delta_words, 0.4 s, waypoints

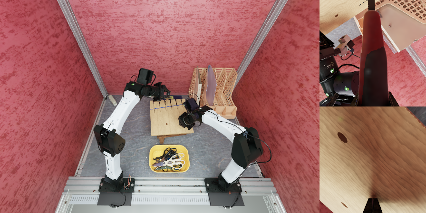R 142 751 459, -36 90 24, 61 42 -67, 0. L 55 539 529, 81 52 28, 4 -52 85, 31. Camera 885, 0 77 63, 100 0 0

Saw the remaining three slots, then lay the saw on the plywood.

R right 2 down 11 near 3 tipnear 2 tipright 1 L right 2 up 20 near 21 tipnear 1 close 31
